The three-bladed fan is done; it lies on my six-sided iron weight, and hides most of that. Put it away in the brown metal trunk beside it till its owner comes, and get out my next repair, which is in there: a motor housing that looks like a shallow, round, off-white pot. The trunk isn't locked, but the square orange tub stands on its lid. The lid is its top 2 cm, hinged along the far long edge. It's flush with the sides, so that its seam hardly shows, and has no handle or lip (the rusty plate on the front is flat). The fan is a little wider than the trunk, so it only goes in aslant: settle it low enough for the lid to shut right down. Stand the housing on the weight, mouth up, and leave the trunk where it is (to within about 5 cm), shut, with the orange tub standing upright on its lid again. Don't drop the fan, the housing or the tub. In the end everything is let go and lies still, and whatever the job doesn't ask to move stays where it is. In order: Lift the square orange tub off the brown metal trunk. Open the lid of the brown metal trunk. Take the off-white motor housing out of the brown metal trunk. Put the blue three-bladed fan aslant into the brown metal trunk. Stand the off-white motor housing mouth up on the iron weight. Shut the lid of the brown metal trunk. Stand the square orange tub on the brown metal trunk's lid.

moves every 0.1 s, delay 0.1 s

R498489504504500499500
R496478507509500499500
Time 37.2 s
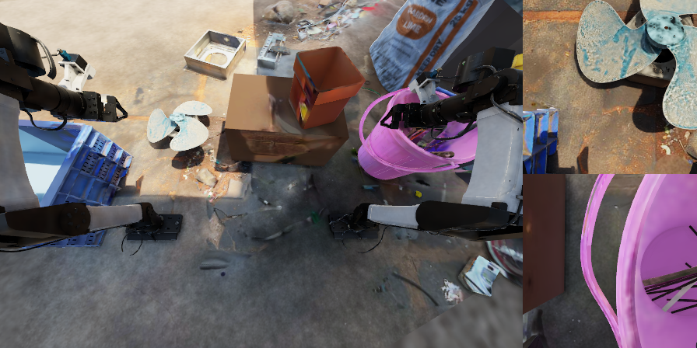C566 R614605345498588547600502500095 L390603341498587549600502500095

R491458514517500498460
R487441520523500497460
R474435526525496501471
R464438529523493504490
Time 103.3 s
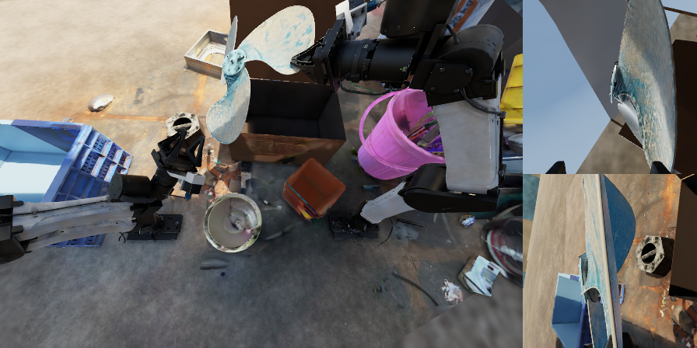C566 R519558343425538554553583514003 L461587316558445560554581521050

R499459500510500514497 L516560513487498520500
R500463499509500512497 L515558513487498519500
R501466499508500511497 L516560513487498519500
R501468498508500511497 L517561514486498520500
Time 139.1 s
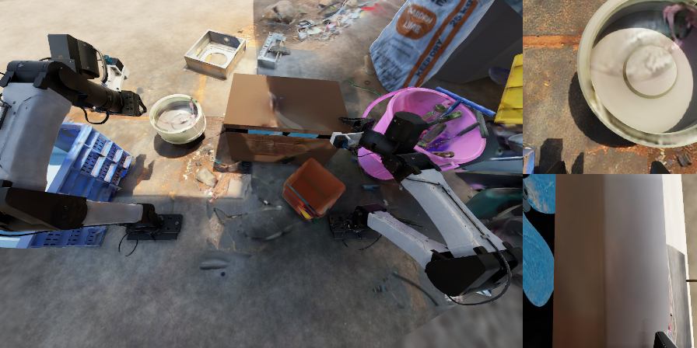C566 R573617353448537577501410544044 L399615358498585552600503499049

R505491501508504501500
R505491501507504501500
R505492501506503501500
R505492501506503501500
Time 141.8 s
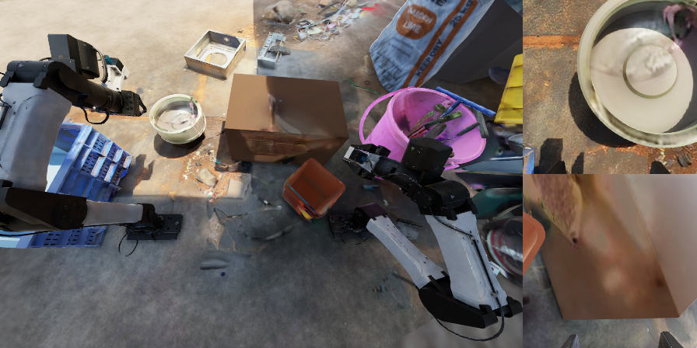C566 R577620325454556569536440572050 L399615358498585552600503499050

R498513473477516514500
R498511474477516514500
R498509476478516514500
R501506484484514511500
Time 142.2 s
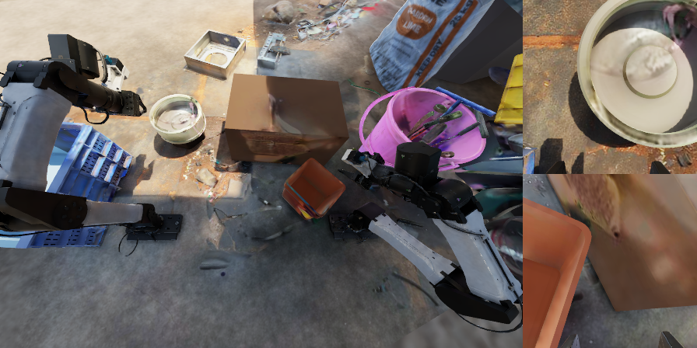C566 R574625316453566558550466579050 L399615358498585552600503499050

R501506486485513510500
R501505487486512509500
R500504487487511509500
R500502490490509508500
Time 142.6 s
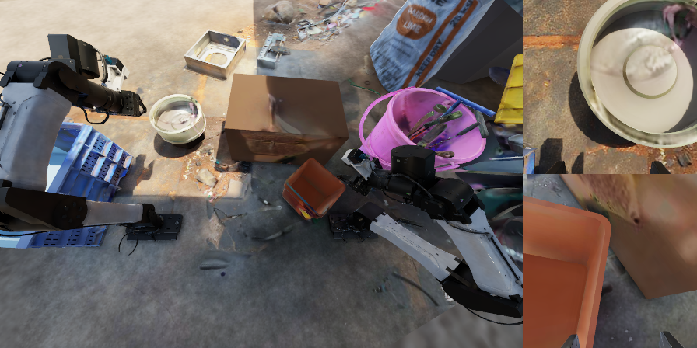C566 R573627313453570554559479578050 L399615358498585552600503499050

R501501491491509507500
R500500491491508507500
R499500489491508507500
R499501489491508508500
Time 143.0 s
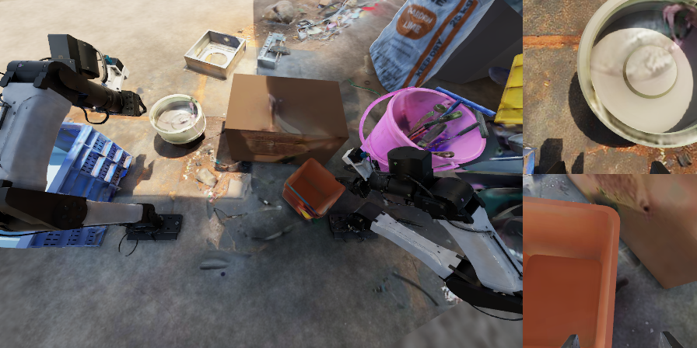C566 R573628310453573549565491575050 L399615358498585552600503499050

R500500491493507507500
R502499495495506505500
R502498496498504504500
R502498497499502503500
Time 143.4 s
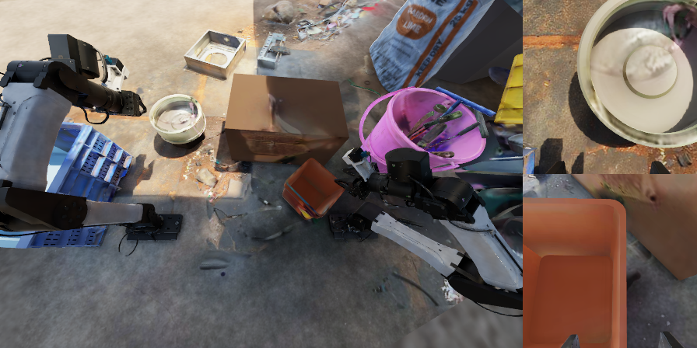C566 R572629309453574547569498572050 L399615358498585552600503499050

R502497497
R502497498
R501497497
R501497498
R501497498
R502497498
R502497498
R501497498
R501497498
R501497498
R502497498
R501497498
R501497498
R501497498
R502497498
R501497498
R501497498
R501497498
R502497498
R502497498
R501497498
R501497498
R499501500501500502492
R497505503501501502492
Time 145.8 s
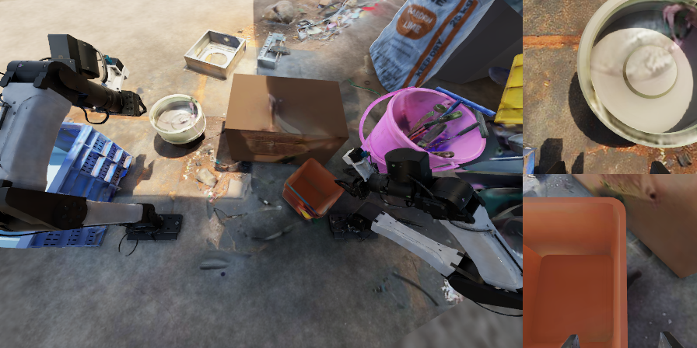C566 R572629308453575547569499572048 L399615358498585552600503499050

R493512507501501502495
R490520511
R487523514501501503500
R485521516502501504500
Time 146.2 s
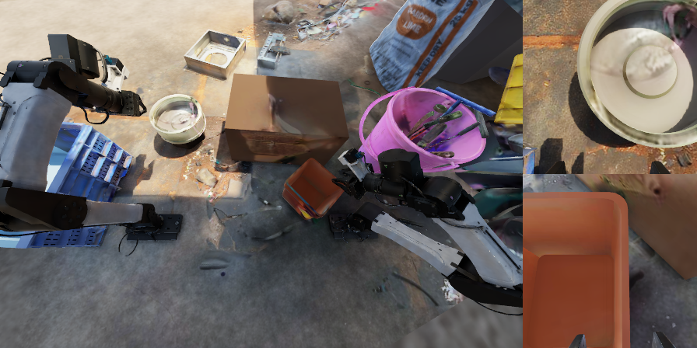C566 R571634310453576546569499572042 L399615358498585552600503499050

R484518517503501505500
R483516518504501505500
R487509513504501505500
R491501509504501505500
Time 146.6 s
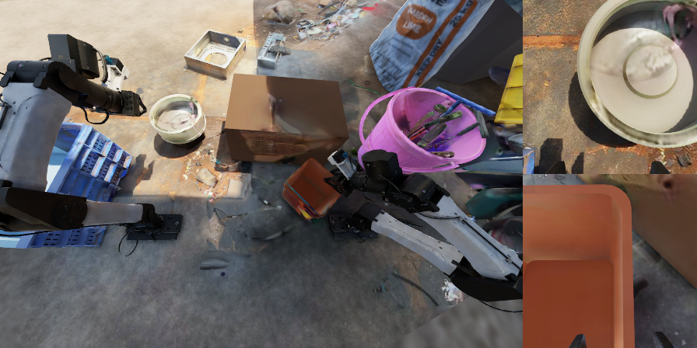C566 R567642314454576545570500572042 L399615358498585552600503499050

R495495506504501505500
R497496504503501504500
R499498502502501503500
R499499501502501503460
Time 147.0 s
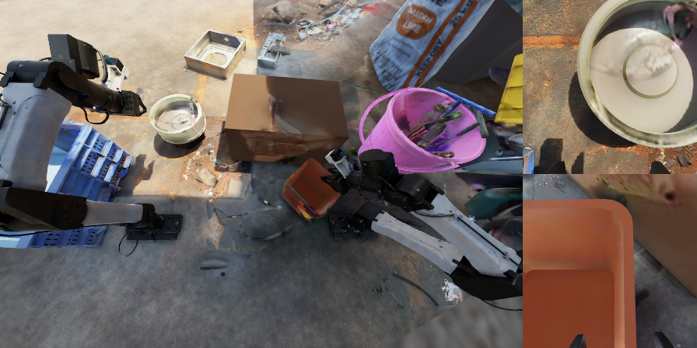C566 R566642315452575547570500572042 L399615358498585552600503499050

R499499501501501503460
R500499501501501503481
R502501500
R502502500
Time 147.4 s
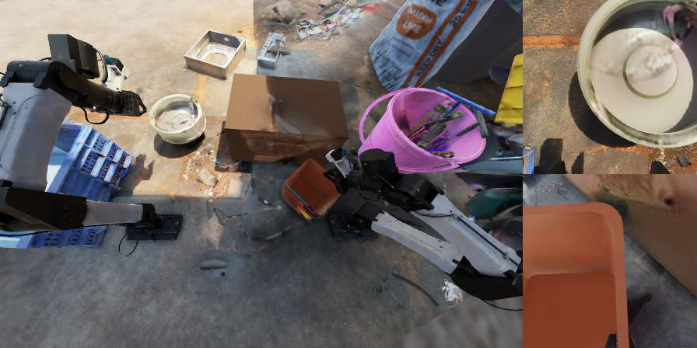C566 R565642316451574547571502571004 L399615358498585552600503499050

R501502499
R502502500
R502502500
R502502500
R501502499
R502492499
R503481499
R504463498502499499496
R504446497
R502433498504499503496
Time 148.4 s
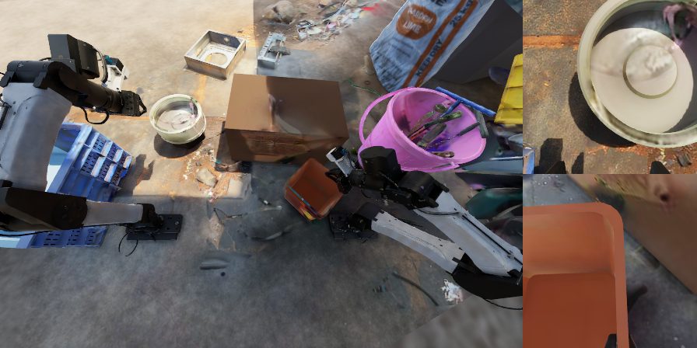C566 R567637315456578544570499571004 L399615358498585552600503499050

R500427498505500506496
R499447498504500507496
R500469497503500506496
R500486497502500505496
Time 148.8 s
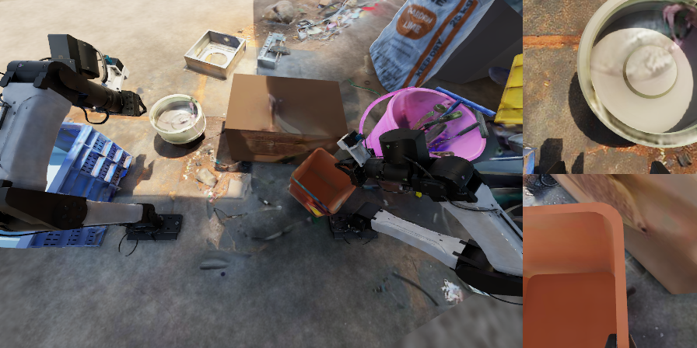C566 R567621315456577546570498571004 L399615358498585552600503499050

R499489497502499505496
R496486500504500507496
R494483502505500508496
R494482502506500509496
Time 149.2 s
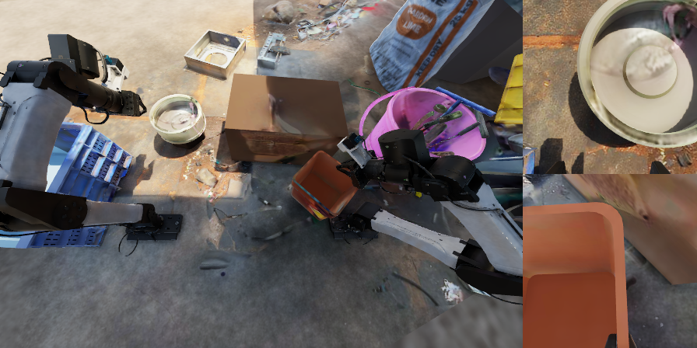C566 R569623314458579544570498571004 L399615358498585552600503499050

R494482503506500509496
R494482503506500509496
R494483503505500509496
R494482503506500509496
R493482502506500509496
R493482502506499509496
R494482503506500509496
R494482503505500509496
R494482502505500509496
R493482502505500509496
R493482502505499509496
R493482502506500509496
R493482502506500509496
R493482502505500509496
R494482503505500509496
R493482502505500509496
R493482502505500509496
R493482502505500509496
R492469502505500513496
R491456502505500516496
R488433501505499522496
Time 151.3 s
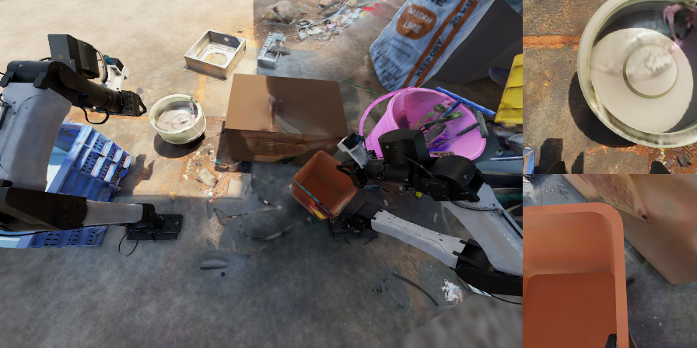C566 R569621314458579544570498571004 L399615358498585552600503499050

R486416501506498526496
R485408502506499527496
R485409501505499526496
R486416509503502523496
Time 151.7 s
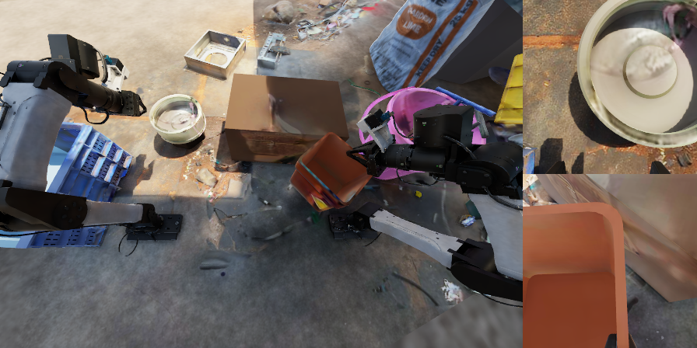C566 R568601317448571548573506568004 L399615358498585552600503499050

R489421518502506521496
R491431532503510517496
R493439542504513514496
R496452543505513511496
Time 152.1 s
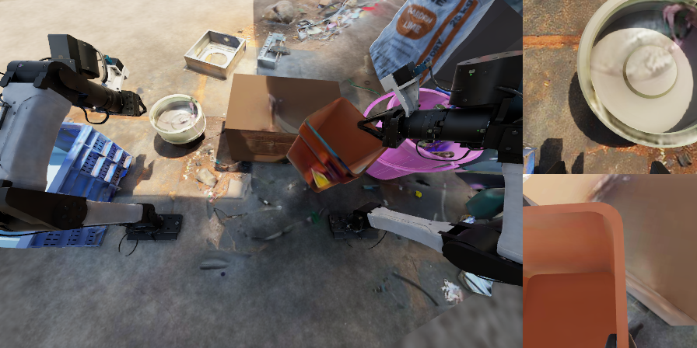C566 R565582327446565553578515561004 L399615358498585552600503499050

R500461541506513508496
R504463537508513507496
R504466524509509507496
R505468526510509506496
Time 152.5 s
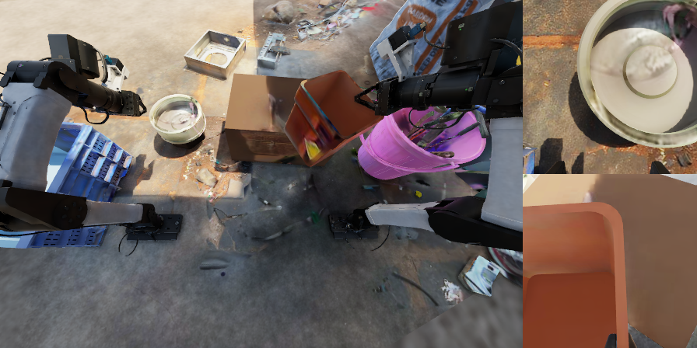C566 R564577344454567558585515550004 L399615358498585552600503499050

R506469531511510506496
R507467539512511505496
R505468532512509506496
R507468533513509505496
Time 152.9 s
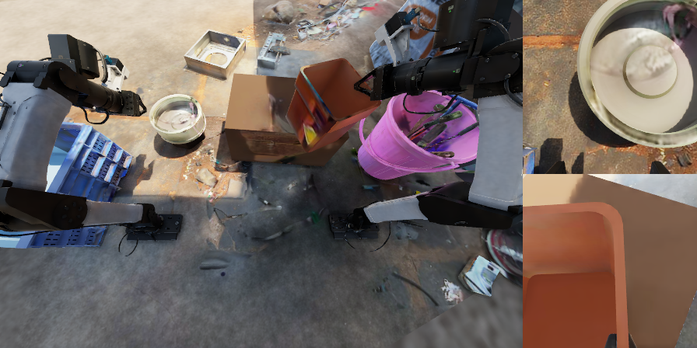C566 R566577353461568562589511544004 L399615358498585552600503499050

R508468535514509505496
R510465542515510504496
R508467532515508505496
R504476531511506503496
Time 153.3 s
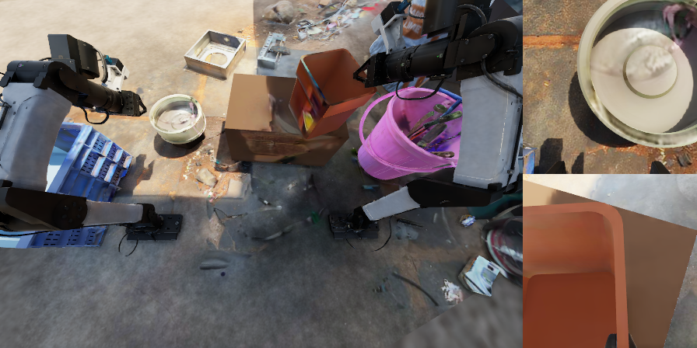C566 R568577364469569566593507537004 L399615358498585552600503499050

R502484529508505502496
R501481525509504503496
R501490521505503503496
R500492515503502503496
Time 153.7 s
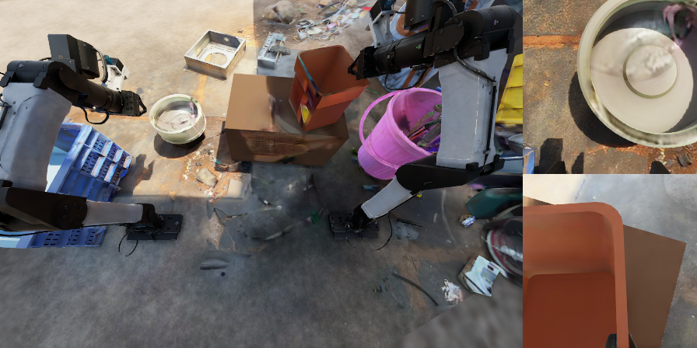C566 R568581373475572565594504533004 L399615358498585552600503499050

R500488511505501504496
R499492511504501503496
R498496512503501503496
R498500513502501503496
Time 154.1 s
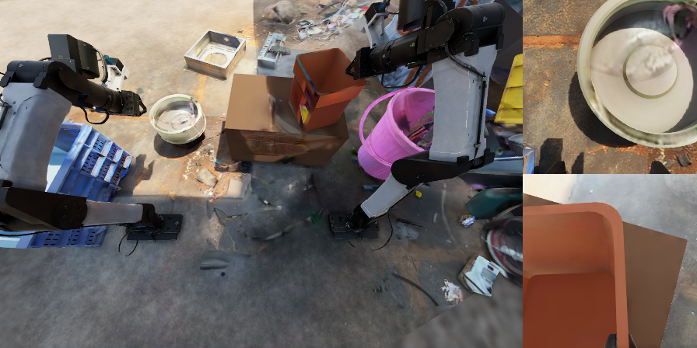C566 R568583375475574563595504532004 L399615358498585552600503499050

R497502513502501502496
R497505512501501502496
R497507512
R497510513500501502496
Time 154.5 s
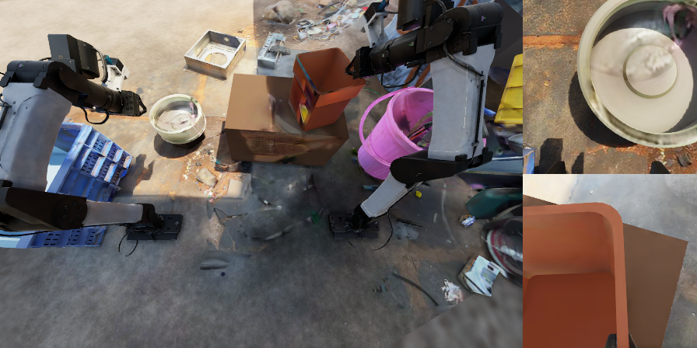C566 R568583375475574563595504532004 L399615358498585552600503499050

R497513514499501501496
R497516514
R497516514
R497516514
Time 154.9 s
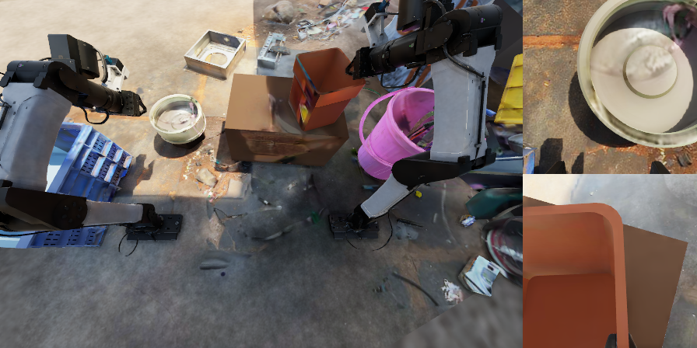C566 R568583375475573564595504532004 L399615358498585552600503499050

R497516514497501501496
R497516514497501501496
R496515514497501501496
R496515514497501501496
R496515514497501501496
R497515514497501501496
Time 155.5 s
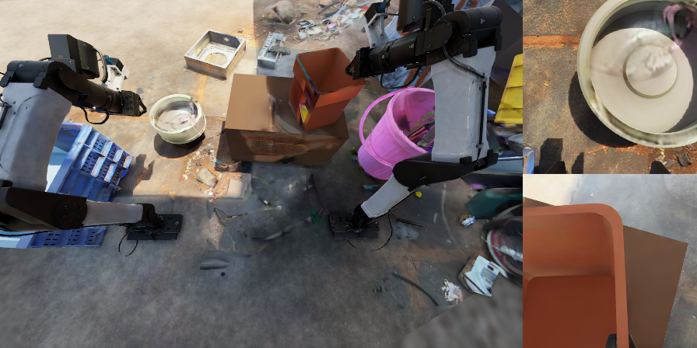C566 R568583375475572564595504532004 L399615358498585552600503499050

R497511510498501500540
R498507507498500500540
R499503503499500500528
R503491496
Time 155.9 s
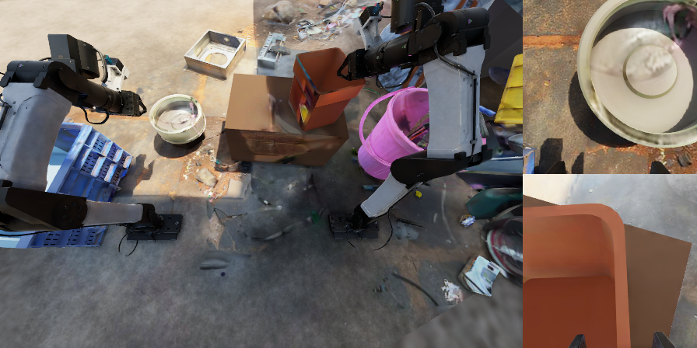C566 R567586378475574563595504532044 L399615358498585552600503499050

R505485489504500502500
R507479485506501503500
R511469476510501504500
R514454469515500506500
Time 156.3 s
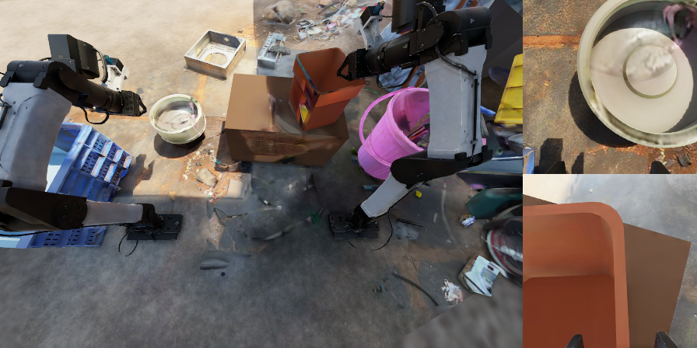C566 R568585375475574563595504532045 L399615358498585552600503499050

R516449462518500506500
R517451459518500507500
R513463465514500505500
R513475466512500504500
